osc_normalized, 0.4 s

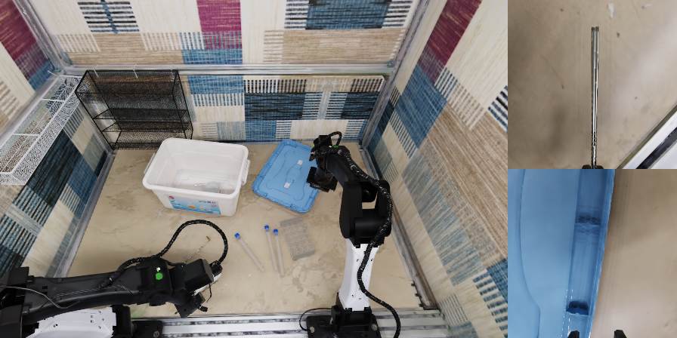R 450 -312 67, 21 -9 -97, -39 -92 0, 21. L 84 115 59, 12 -15 -98, -81 -59 -1, 2. Camera -122 -53 886, 63 -2 -77, -3 -100 0

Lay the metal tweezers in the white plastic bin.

[0.000, 0.000, 0.000, 0.000, 0.000, 0.000, 0.53, 0.001, -0.001, -0.002, 0.000, 0.007, -0.002, 1.00]
